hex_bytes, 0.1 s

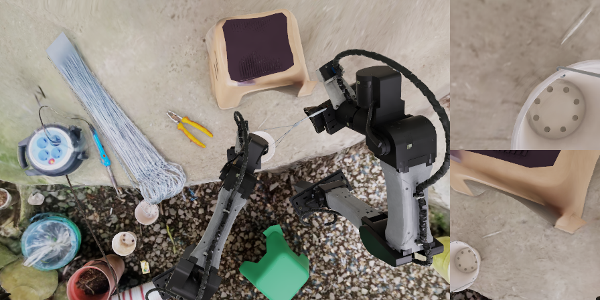R 238 658 138, -26 88 41, 86 1 51, 84. L 72 896 32, 14 93 35, 99 -15 1, 41. Camera 982, 0 100 4, 100 0 0

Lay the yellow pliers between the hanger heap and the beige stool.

8008008008008008001A579B79C7258008008008EA
